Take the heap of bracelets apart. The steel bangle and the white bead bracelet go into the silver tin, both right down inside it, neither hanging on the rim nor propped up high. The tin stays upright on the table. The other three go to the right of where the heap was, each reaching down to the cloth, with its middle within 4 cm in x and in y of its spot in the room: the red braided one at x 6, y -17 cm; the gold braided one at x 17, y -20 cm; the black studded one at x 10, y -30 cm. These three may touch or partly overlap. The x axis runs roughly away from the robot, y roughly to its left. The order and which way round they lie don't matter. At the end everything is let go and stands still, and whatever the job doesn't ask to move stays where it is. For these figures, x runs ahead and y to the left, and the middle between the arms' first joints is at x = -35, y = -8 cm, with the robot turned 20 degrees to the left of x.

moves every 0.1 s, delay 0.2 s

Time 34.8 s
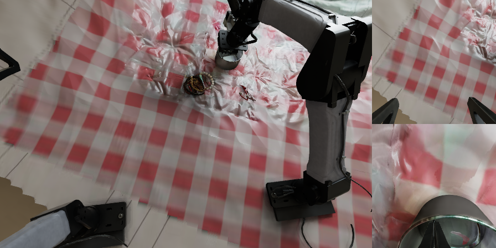C570 R540632370485596522599514507003 L419559294493587548599499515092

R500499500499500500505
hold
hold
R500498500
R500497500
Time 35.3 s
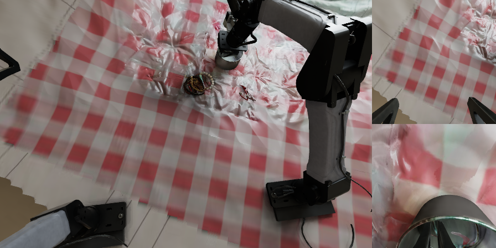C570 R540632370485596521599514506011 L419559294493587548599499515092

R500498499
hold
hold
hold
hold
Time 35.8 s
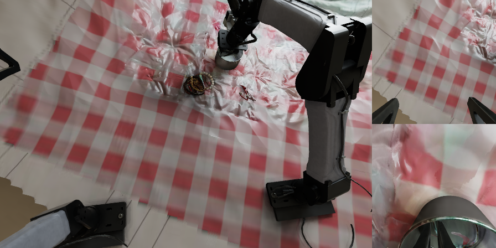C570 R540632370485596522599514506011 L419559294493587548599499515092

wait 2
R500492501502500501500
R500486501503500501500
R500470501506499502500
R500455500509499503500
R495439490513493503500
R490427480517487502500
R482440472516483501500
R474460470515481500500
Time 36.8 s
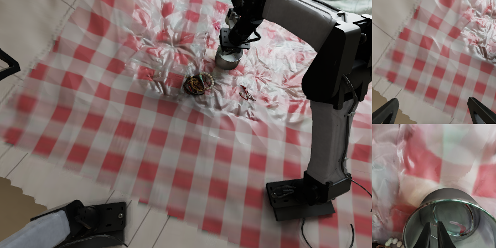C570 R541626367484596523599514508011 L419559294493587548599500515092

R469481467512480498500
R476492477509485498500
R480497481508486497500
R482498482508486497500
R483500478508485496500
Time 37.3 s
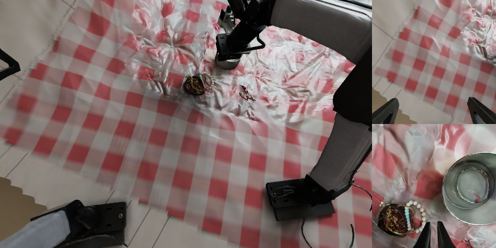C570 R534619353480595524595513527011 L419559294493587548599500515092

R484495483508487497500
R484494487508488498500
R487493492508490498500
R489494492508491498500
R490494492507491498500
